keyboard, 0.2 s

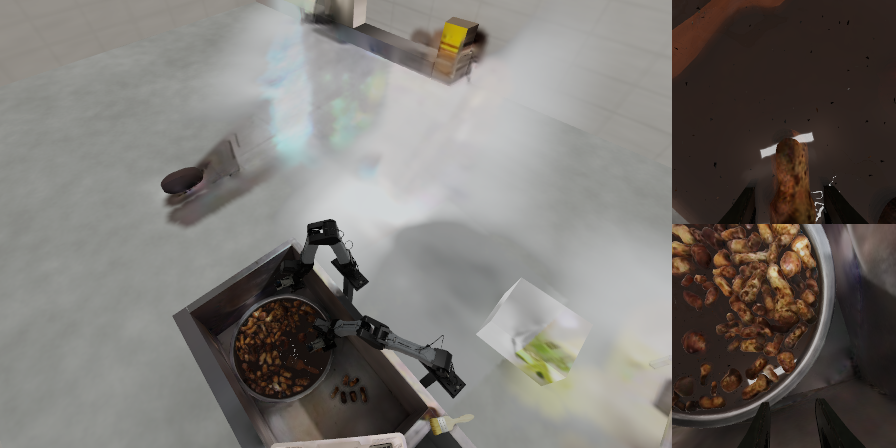R -231 1519 707, -37 91 -18, -44 0 90, 34. L -71 1723 464, -30 93 -19, -48 2 88, 42. Camera 1447, 0 80 60, 100 0 0

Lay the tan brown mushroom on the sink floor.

R> x1 L> x13
